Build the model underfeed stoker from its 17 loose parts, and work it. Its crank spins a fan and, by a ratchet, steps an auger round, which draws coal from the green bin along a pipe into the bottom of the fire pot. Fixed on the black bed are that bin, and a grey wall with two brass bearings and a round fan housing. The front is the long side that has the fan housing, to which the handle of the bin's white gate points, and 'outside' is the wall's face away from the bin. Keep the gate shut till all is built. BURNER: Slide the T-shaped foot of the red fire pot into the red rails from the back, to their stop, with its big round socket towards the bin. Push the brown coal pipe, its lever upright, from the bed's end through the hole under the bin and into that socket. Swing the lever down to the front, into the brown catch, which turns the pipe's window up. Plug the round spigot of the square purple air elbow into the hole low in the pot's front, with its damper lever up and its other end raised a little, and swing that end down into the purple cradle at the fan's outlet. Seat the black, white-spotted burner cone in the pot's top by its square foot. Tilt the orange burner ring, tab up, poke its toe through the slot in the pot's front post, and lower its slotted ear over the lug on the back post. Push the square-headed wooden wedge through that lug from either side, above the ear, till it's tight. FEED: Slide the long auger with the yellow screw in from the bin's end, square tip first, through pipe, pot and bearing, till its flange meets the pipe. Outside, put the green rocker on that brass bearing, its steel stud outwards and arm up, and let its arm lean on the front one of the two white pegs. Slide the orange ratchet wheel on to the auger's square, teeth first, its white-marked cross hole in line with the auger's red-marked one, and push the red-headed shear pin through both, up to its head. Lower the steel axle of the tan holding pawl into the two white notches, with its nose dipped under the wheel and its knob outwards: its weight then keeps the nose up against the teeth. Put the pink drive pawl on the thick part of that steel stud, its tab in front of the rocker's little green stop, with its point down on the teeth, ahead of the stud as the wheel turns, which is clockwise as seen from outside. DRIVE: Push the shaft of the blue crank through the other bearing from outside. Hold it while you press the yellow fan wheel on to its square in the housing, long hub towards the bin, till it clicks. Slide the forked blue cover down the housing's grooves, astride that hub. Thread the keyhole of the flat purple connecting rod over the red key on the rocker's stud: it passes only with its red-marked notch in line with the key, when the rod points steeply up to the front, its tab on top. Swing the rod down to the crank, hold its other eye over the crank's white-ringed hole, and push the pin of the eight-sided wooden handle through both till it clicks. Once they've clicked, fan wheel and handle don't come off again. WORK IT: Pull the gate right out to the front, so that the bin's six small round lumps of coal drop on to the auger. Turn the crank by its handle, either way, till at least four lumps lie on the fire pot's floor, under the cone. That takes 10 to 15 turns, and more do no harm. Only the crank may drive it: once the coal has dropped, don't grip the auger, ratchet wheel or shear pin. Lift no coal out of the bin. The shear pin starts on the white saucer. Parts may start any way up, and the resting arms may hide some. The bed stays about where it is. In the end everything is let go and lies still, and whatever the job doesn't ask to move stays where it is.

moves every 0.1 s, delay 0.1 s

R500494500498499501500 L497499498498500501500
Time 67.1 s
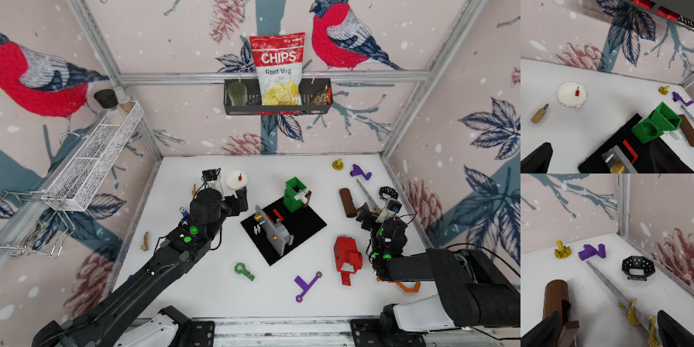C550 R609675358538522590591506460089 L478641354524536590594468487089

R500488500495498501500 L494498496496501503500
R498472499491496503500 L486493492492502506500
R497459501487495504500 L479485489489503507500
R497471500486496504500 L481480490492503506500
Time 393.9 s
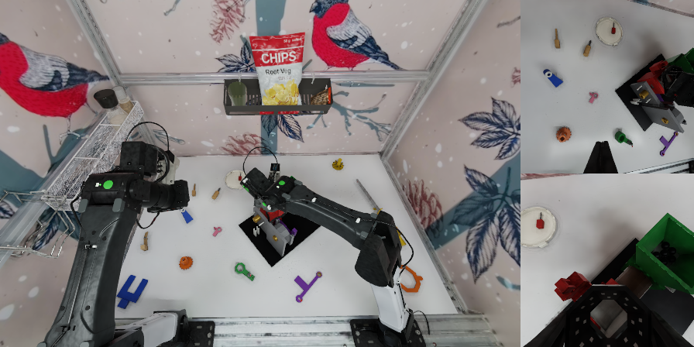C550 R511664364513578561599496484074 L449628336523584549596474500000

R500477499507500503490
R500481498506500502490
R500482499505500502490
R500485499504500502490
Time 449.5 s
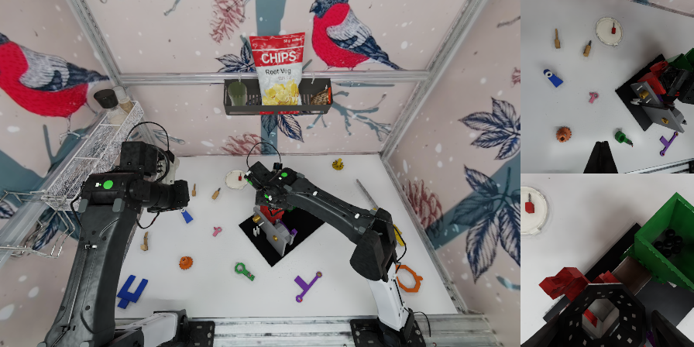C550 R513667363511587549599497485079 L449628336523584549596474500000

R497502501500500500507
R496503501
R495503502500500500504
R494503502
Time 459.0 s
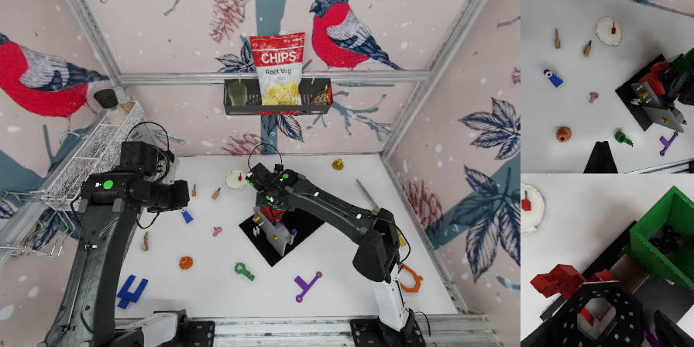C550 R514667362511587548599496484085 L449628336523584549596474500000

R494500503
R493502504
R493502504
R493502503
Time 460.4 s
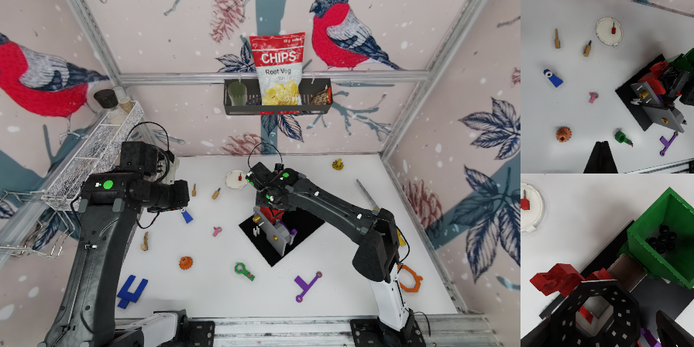C550 R514667362511587547599496485087 L449628336523584549596474500000

R494501502
R496499502
R496499503
R496499503
R496499502
R495499502
R496499502
R496499502
R496499502
R496499502
R496499502
R495493502502500504500
R494487501502499506500
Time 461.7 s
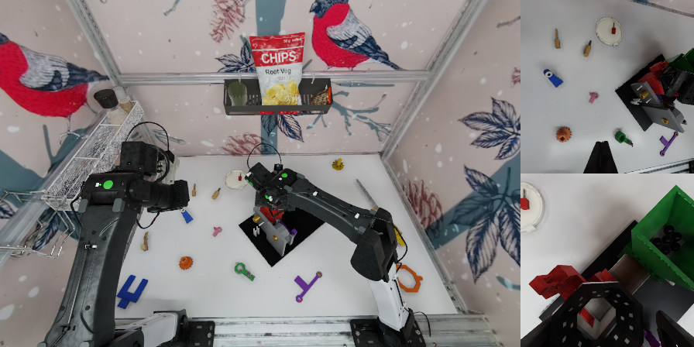C550 R514668362511587548599496485087 L449628336523584549596474500000

R494487502502500509500
R494486502503500511500
R496485502503500514500
R499484501503500515500
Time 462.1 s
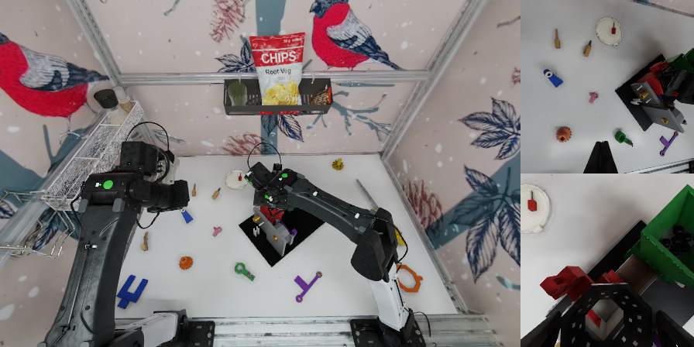C550 R512668363507588548599500485087 L449628336523584549596474500000

R499481502503500516500
R497479503504500516500
R496481502504500514500
R496484500504500512500
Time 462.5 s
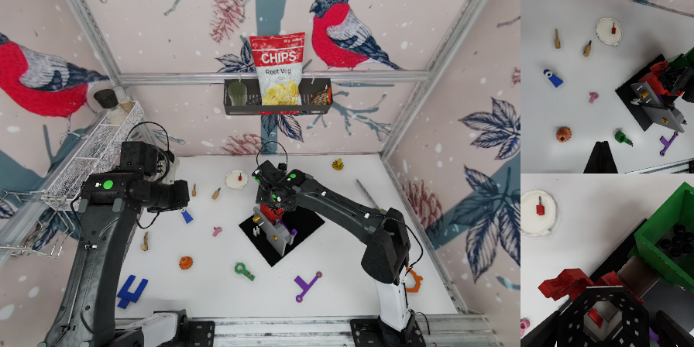C550 R513667363499588548598510484087 L449628336523584549596474500000

R496485500503500509500
R497485499503500507500
R498487500502500505500
R500491500502500503500
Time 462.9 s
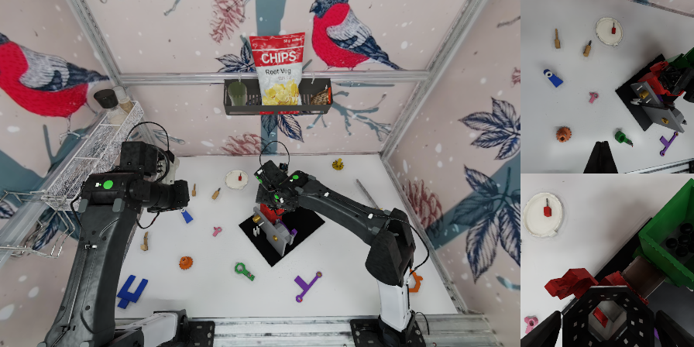C550 R512667363495587548598515485087 L449628336523584549596474500000

R500494500
R500495500501500502500
R500495500
R501495499
R501495499
R501495499
R501495499
R501495499
R501495499
R501495499
R501495499
R501495500
R500494500
R500493500
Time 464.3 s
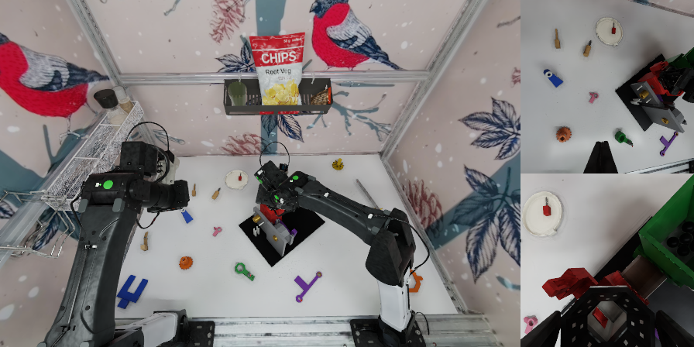C550 R512668363495587548598515485087 L449628336523584549597474500000

R499493500
R500493500
R500493500
R500493500
R499487500503500502500
R499481501504500504500
R499481501504500504500
R499484501504500503500
R499490500502500502500
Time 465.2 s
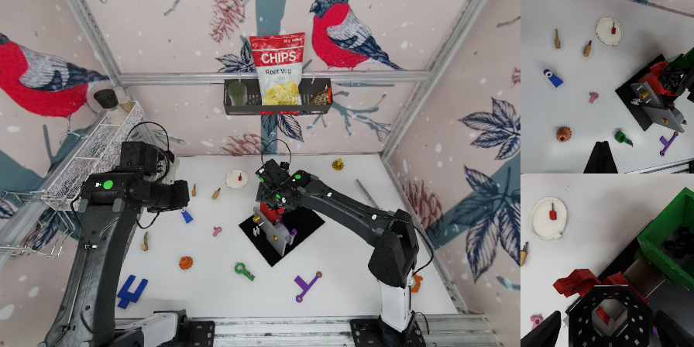C550 R511665364492586550597517485087 L449628336523584549597474500000

R499495500
R500499500
R500502499500500499500
R500505499
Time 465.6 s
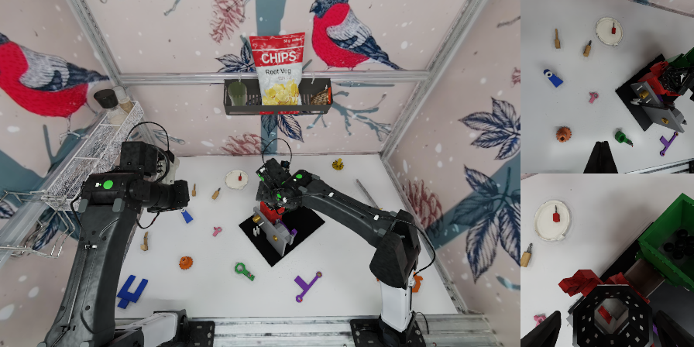C550 R511664364492586551597518485087 L449628336523584549597474500000

R500506499499500498500
R500507499
R500505500
R500505500
R500505500
R500505500
R500505500
R500505500
R500505500
R500505500
R500505500
R500505500
R500505500
R500505500
R500505500
R500504500
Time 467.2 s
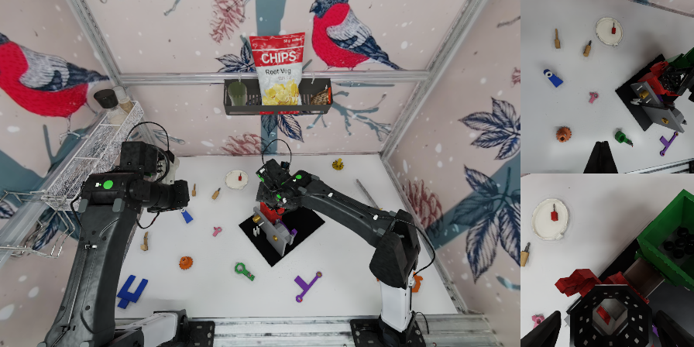C550 R512665363492586550597517485087 L449628336523584549597474500000

R500502500
hold
hold
R500498501
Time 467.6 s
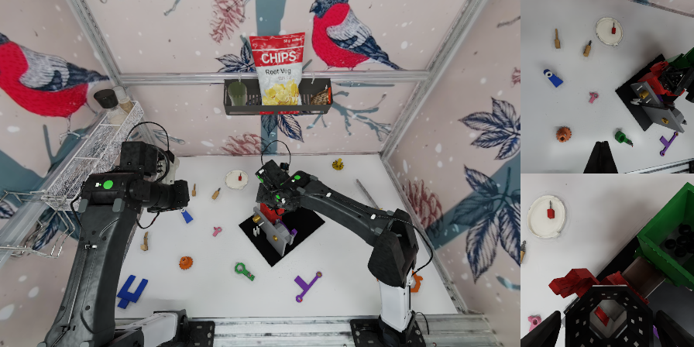C550 R512666363494587549597516485087 L449628336523584549597474500000

R500498501
R500498501
R500498501
R500498501
R500498501
R500498501
R500498500500500501495
R499498500500500501495
R499498500500500501492
R499498500500500500492
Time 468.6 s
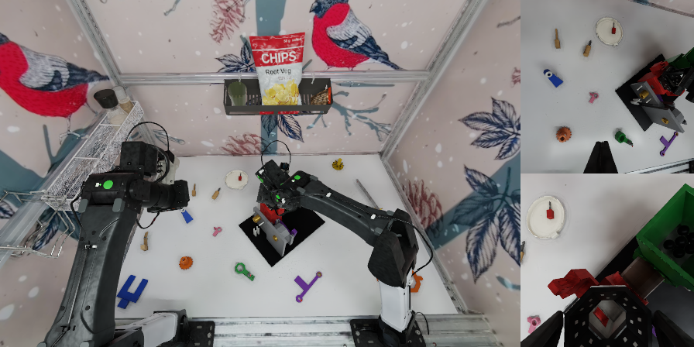C550 R512666363494587550598516484081 L449628336523584549597474500000

R499498500500500501492
R499498500500500501492
R499499500500500500492
R498499500500500501492
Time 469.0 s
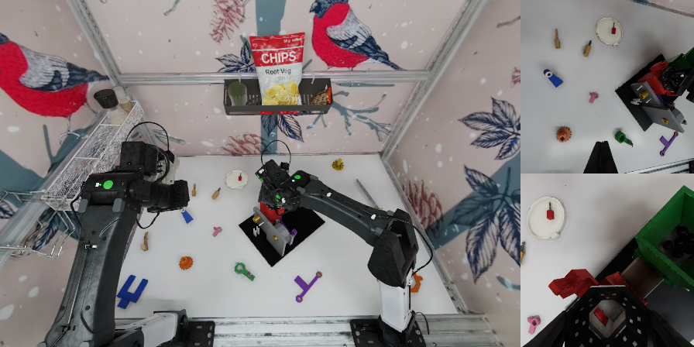C550 R512666363494587550598516484074 L449628336523584549597474500000

R499499500500500501495
R499499500500500501495
R499499500500500501506
hold
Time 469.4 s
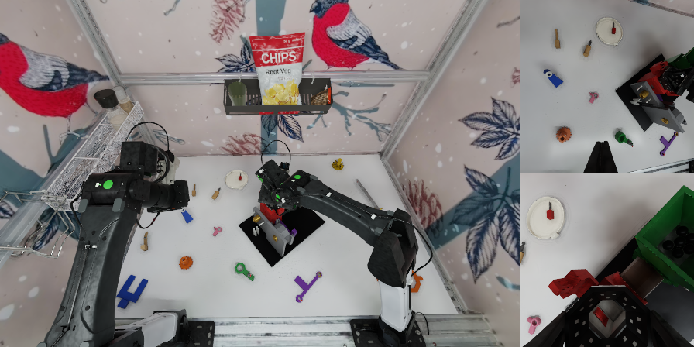C550 R512666363494587550597516484074 L449628336523584549597474500000

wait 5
R500503500499499499500
R502507500
R502507500
R502510500498500497500
R502513499498500495500
R502513500498500495500
R502514500497500493500
R504516500497500491500
R504516500497500490500
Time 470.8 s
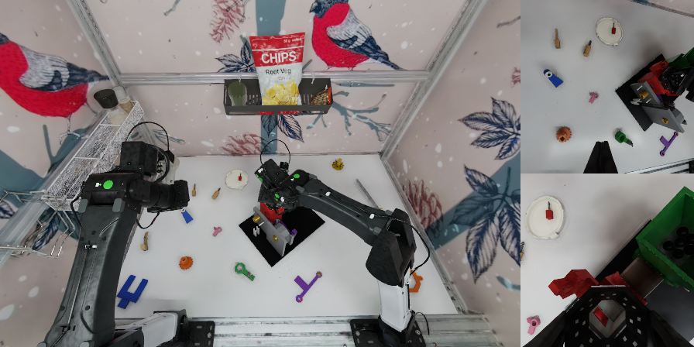C550 R512666364495587549598514484074 L449628336523584549597474500000

R505517500498500489500
R504518500498500488500
R504518500497500488500
R504517499498500490500
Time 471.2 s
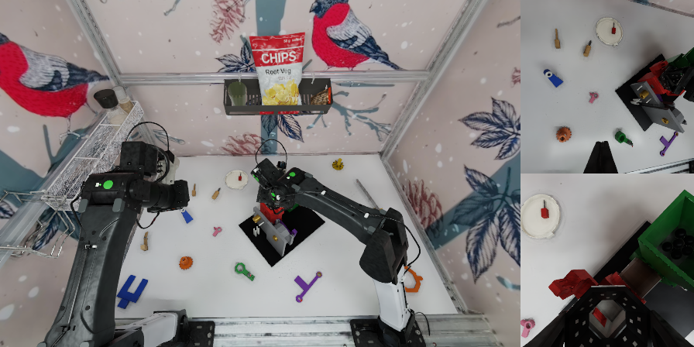C550 R512666364500588548598509484074 L449628336523584549597474500000

R505516499498500492500
R505516499498500494500
R505516500498500494500
R504513499498500495500
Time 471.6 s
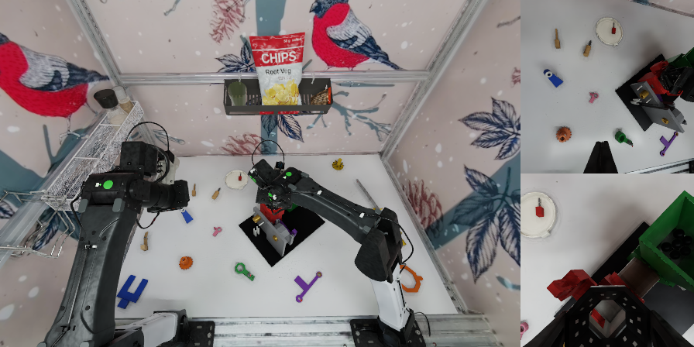C550 R512666364503588548599505484074 L449628336523584549597474500000

R504513499498500495500
R505513500498500495500
R504513499498500495500
R504513499498500495500
R504513499498500495500
R504513499498500495500
R505513499498500495500
R505513499498500496500
R504513499498500496500
R504513499498499496500
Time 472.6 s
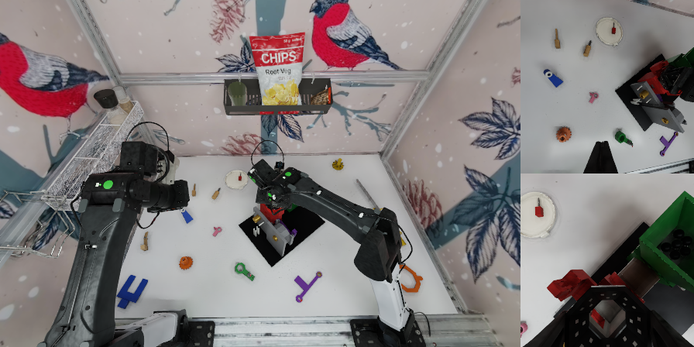C550 R512667364504587548599505484074 L449628336523584549597474500000

R502514498497499494500
R502514499497499492500
R501514499497499489500
R502514499497500488500
R501513499498500488500
R501512499498500488500
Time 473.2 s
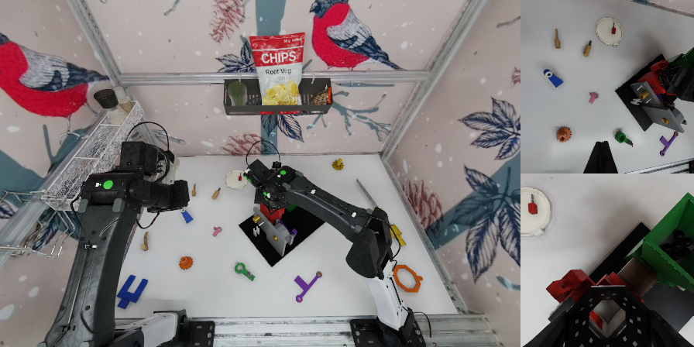C550 R511667364511588547599496484074 L449628336523584549597474500000

R502510499498500490500
R502508499498500493500
R502508498499500495500
R502508499499500496500
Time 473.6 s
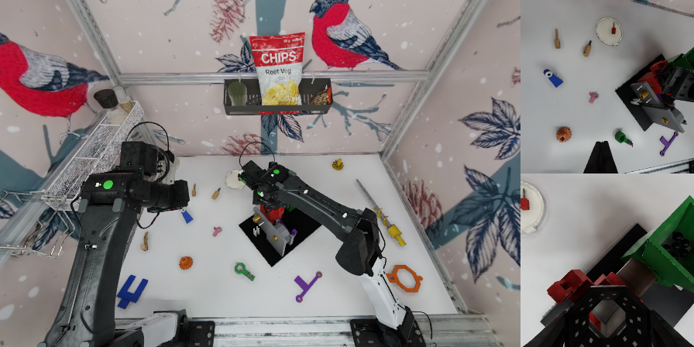C550 R511668364516587546598491484074 L449628336523584549597474500000

R502507499499500496500
R502507499499500497500
R503507499499500497500
R503507499499500497500
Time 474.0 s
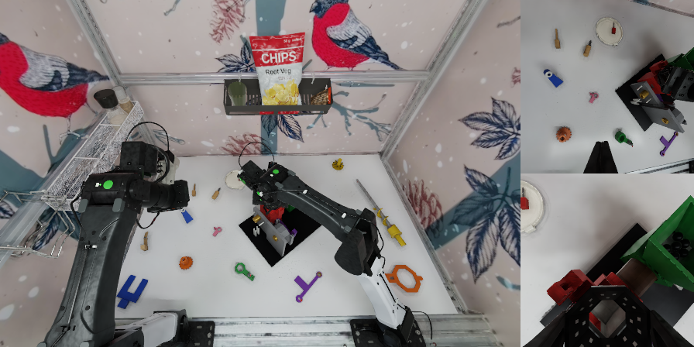C550 R511668364516587546598490485074 L449628336523584549597474500000

R503507499499500497500
R503507499499500497500
R503507499499500497500
R503508499499500497500
R503507499499500497500
R503507499499500497500
R503507499499500497500
R501504499500500499500
R500500500
R500500500500500500515
R501500500500500500515
R500500500500500500510
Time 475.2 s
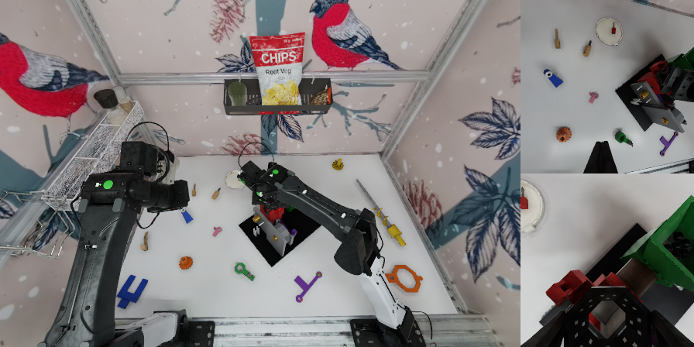C550 R511668364517587546598489485082 L449628336523584549597474500000

R501497500
R501496500
R501496500
R500496500
R500496500
R501496500
R501495500
R500495500
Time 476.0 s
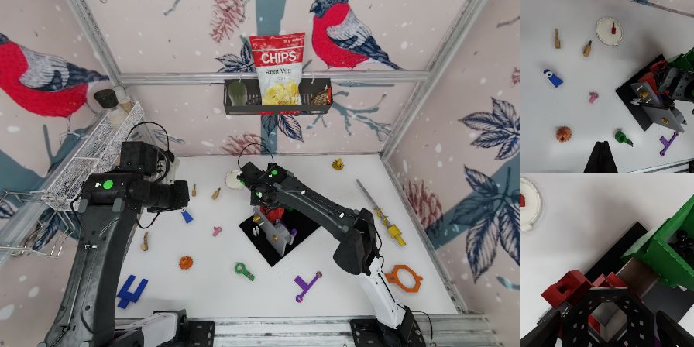C550 R511669364517587546598489485087 L449628336523584549597474500000

R500495500
R501495500
R501494500
R501495500
R501495500
R500495500
R500495500
R500494500
R501492497
R501489494
R500483490500501500500
R499478486500501499500
R496470483
R496467481
R499473482
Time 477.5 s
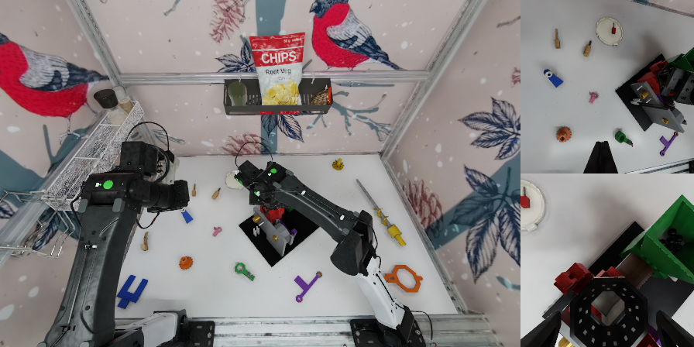C550 R509664362518587546598489484087 L449628336523584549597474500000

R502479485
R505488489
R504493492
R502491494500499500500
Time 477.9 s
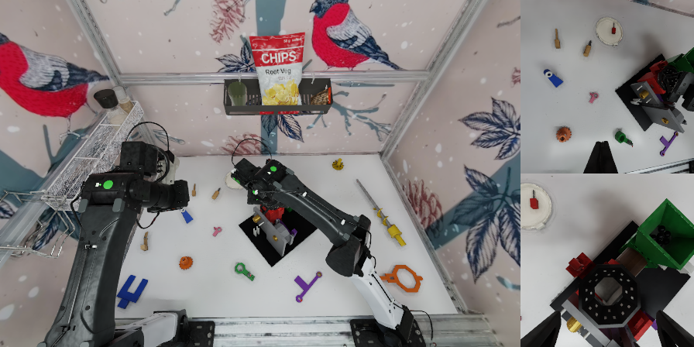C550 R509659359518587546598488484087 L449628336523584549597474500000

R500487496501499503500
R499487497501499503500
R499487496501499503500
R499487496501499503500
R499487496501499503500
R499487496501499503500
R499487496501499503500
R499488496501499503500
R499488497501499503500
R499488497501499503500
R499488497
R499488497
R499488497501499503500
R499488497501499503500
R499488497501499503500
R499488497501499503500
R499488497501499503500
R499488497501499503500
R499489497
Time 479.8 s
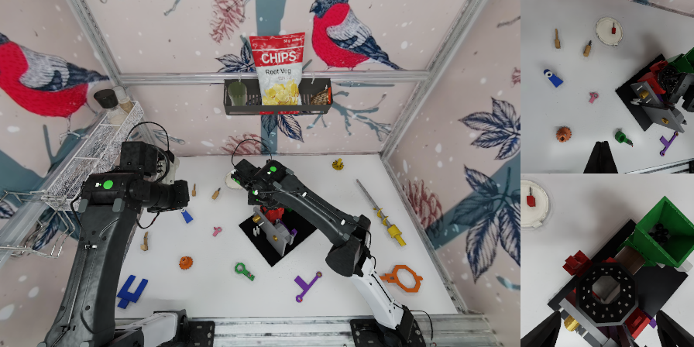C550 R509659358519587545598488484087 L449628336523584549597474500000

R499491498
R500495499
hold
hold
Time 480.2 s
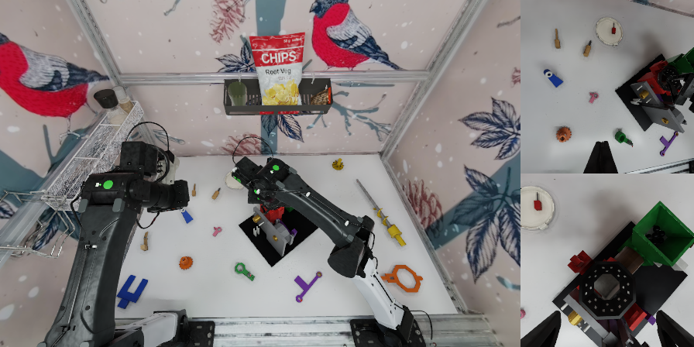C550 R509656358517587547598490484087 L449628336523584549597474500000

hold
R510492498501502502500
R520483497502504505500
R532484495502507505500
R537487498503509507500
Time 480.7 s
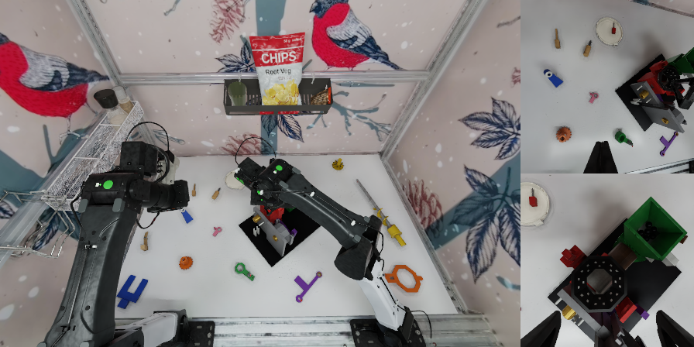C550 R513654355517587546598489484087 L449628336523584549597474500000

R538497502502511506500
R538506503501512505495
R537510503500513504495
R539511500500513503500
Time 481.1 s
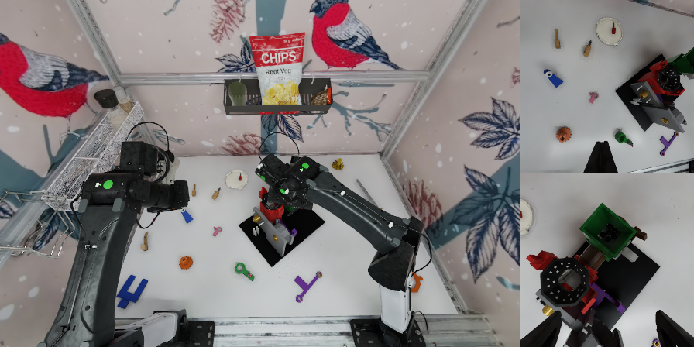C550 R528650352518588545596493474084 L449628336523584549597474500000

R527508503500510503500
R528506502501510503500
R531507501501512504500
R541510497499514503500
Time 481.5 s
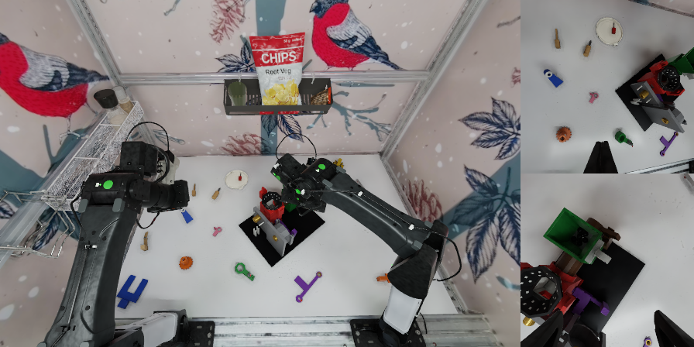C550 R537651351520588543594495467083 L449628336523584549597474500000

R531507500500511502500
R531506500500512502495
R533509499500513502495
R542512496498515502494
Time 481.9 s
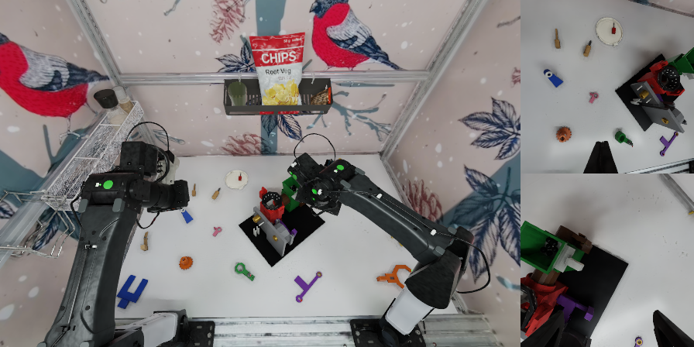C550 R548651349523588541590497457081 L449628336523584549597474500000

R533509499499512502500
R532507498499512502495
R533509495498513501500
R541512492497516500500
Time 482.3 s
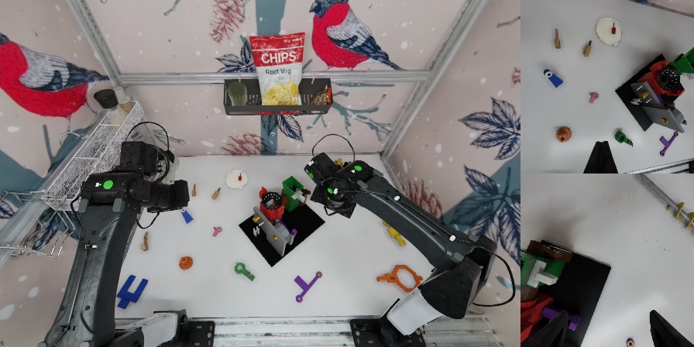C550 R560651347526589537584498446074 L449628336523584549597474500000

R535510494497514500500
R535509492497514500500
R537510489497515500500
R545511486496518500500
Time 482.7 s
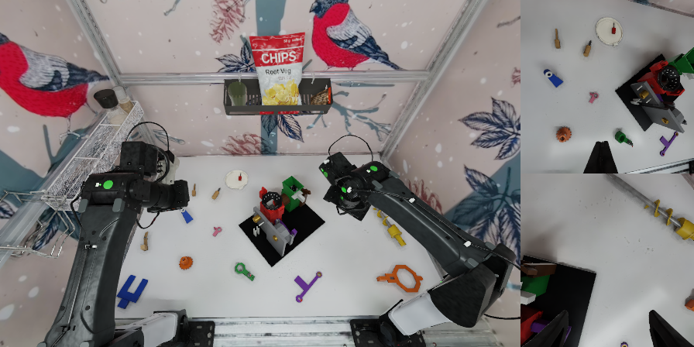C550 R570651345530589533577498436074 L449628336523584549597474500000

R533510490497514500500
R532509488497514501495
R534511484497515501495
R540512480496517501495
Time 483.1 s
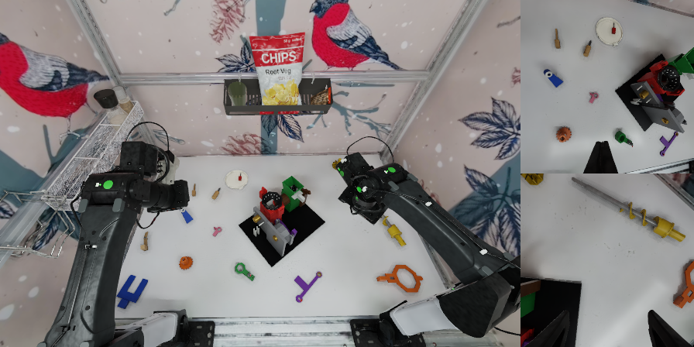C550 R582652342533590528565499424070 L449628336523584549597474500000

R542510476497519501494
R539509473497518501495
R538511470496518501500
R536512467496519501500
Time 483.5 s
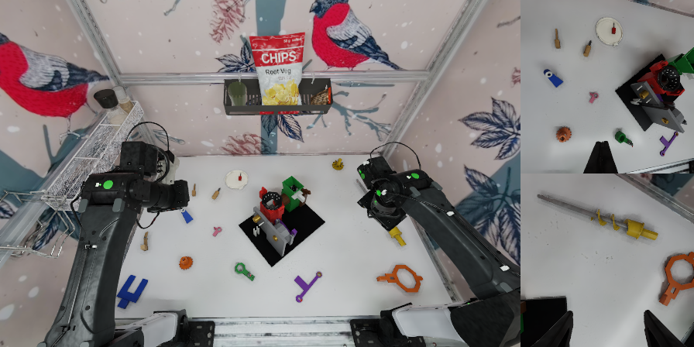C550 R593652335536590523553500415065 L449628336523584549597474500000

R534513465495519502500
R531514464495519502500
R530518465496520502495
R529523466498521502495
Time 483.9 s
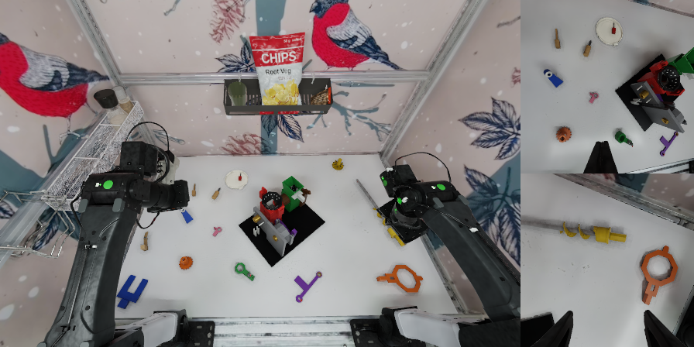C550 R605653324538591515533501406063 L449628336523584549597474500000

R524524472498518502495
R520530478499516502495
R517537484499515502500
R515541486499514502500
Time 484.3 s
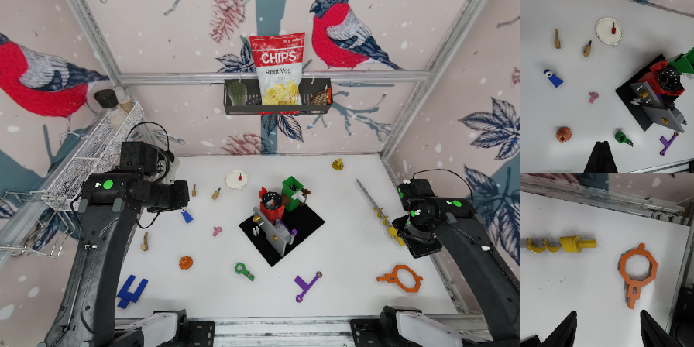C550 R612660314539592506517500401057 L449628336523584549597474500000

R511544493499512502500
R508545499500510502500
R506545502500509502500
R505538503500507501500
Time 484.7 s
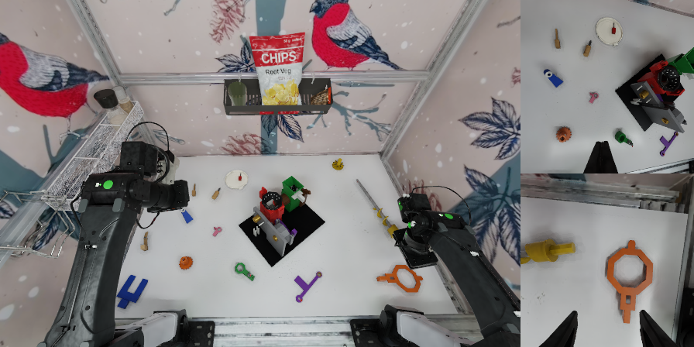C550 R615673310537593501508498400057 L449628336523584549597474500000

R505533505500505501495
R505530504500504501495
R506529503499503501500
R505526501498503501500
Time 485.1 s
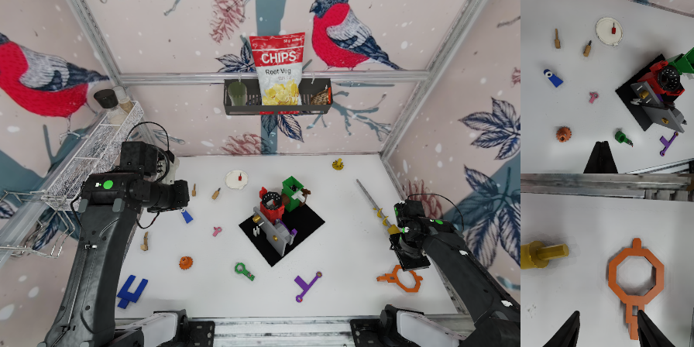C550 R615680311537593502505500400053 L449628336523584549597474500000

R504523501
R503521500
R503518498497501500500
R504518497496501500500
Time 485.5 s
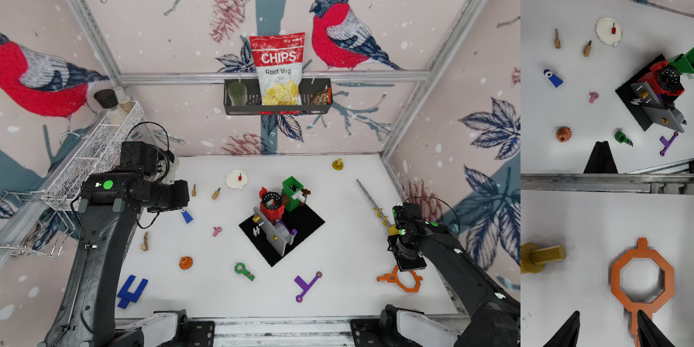C550 R616684312537593502504501400053 L449628336523584549597474500000

R505518496496502500500
R506519495495502500500
R505517495495502500500
R504514495495502500500
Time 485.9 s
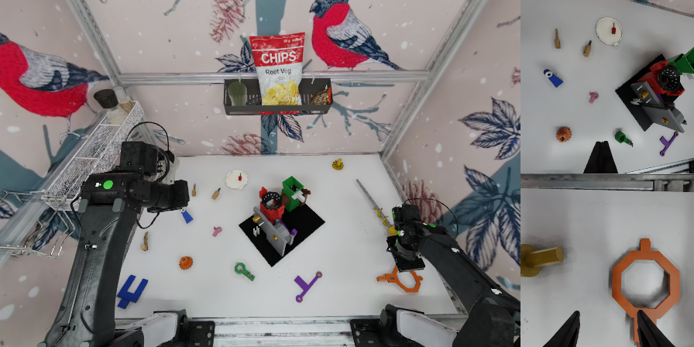C550 R617686312537593502503501400053 L449628336523584549597474500000

R503512495495502500500
R503511494495502500500
R503511494495502500500
R503510494496502500500
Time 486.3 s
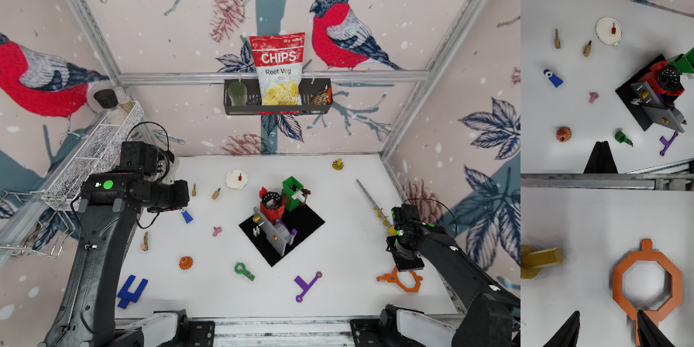C550 R617687312537593501503500400053 L449628336523584549597474500000

R503510494496502500500
R503510494496502500500
R503510493496502500500
R503510493496502500500
R502509494496501500500
R502508495496501500500
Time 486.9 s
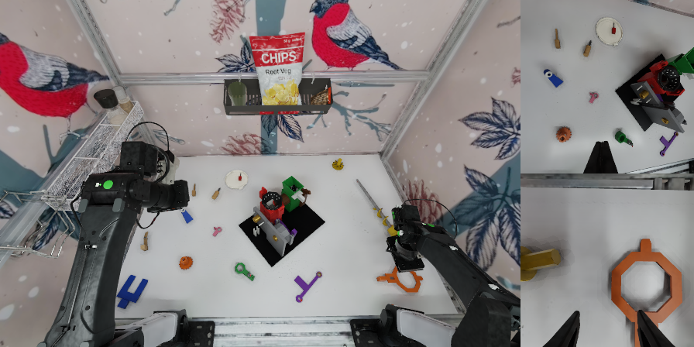C550 R617687312537593501503500400053 L449628336523584549597474500000

R502508495496501500500
R502507495496501500500
R502507496497501499500
R502507495497501499500
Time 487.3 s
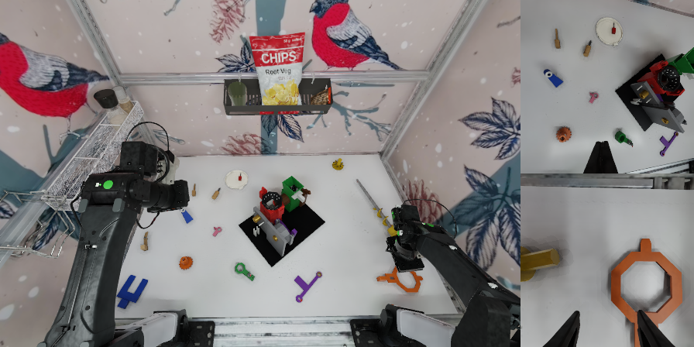C550 R617688312537593500503499400053 L449628336523584549597474500000

R502507496497501499500
R502507495497501500500
R502506495497501499500
R502506495497501500500
R502506495497501500500
R502506495497501500500
R503513492495501499500
R505520489493502500500
R509525489493502499500
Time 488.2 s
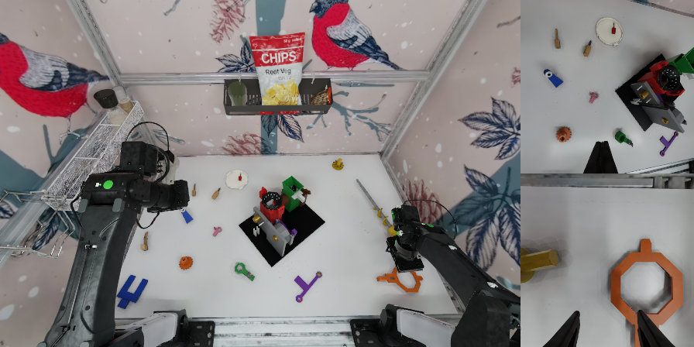C550 R617689312536593499502499400053 L449628336523584549597474500000

R511523492496501499500
R510518496
R509515498
R508514500
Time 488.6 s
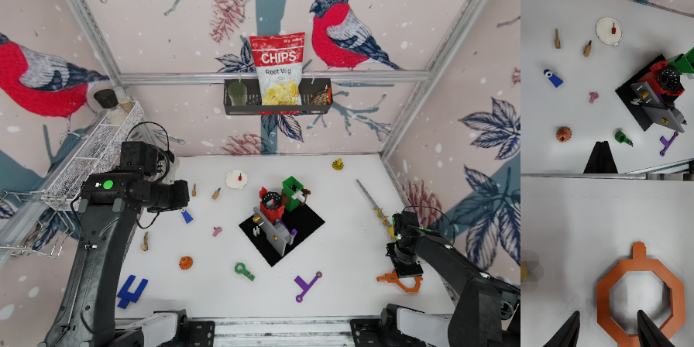C550 R619695309536593495500495400053 L449628336523584549597474500000

R507514499
R506511499
R505509499
R503507499
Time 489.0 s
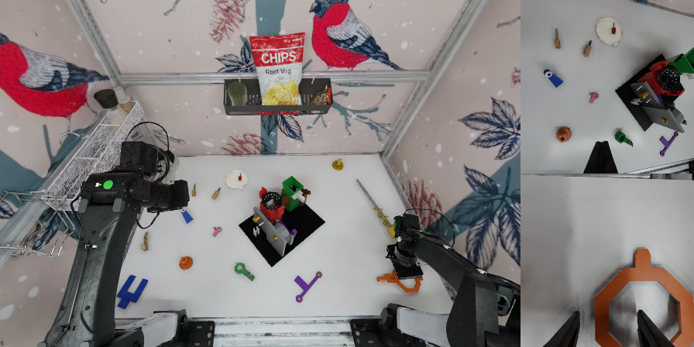C550 R621698309536593496501495400053 L449628336523584549597474500000

R502506498
R501502500499500500500
R501499502501500500500
R501499502
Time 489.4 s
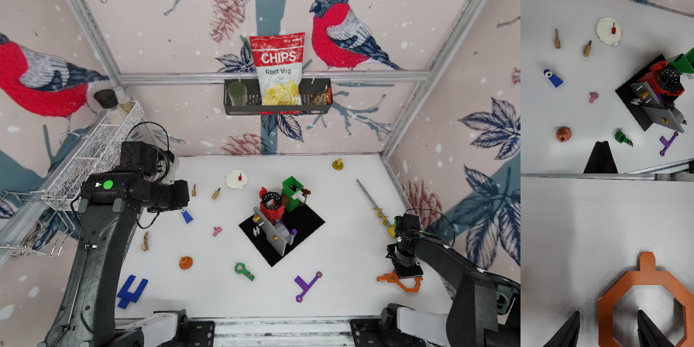C550 R622698309537593497501496400053 L449628336523584549597474500000

R501499502
R501499502
R501499502
R501499502
R501499502
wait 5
R500499501500500500460
R500499501500500500460
R500500500500500500464
R500500499500500500485
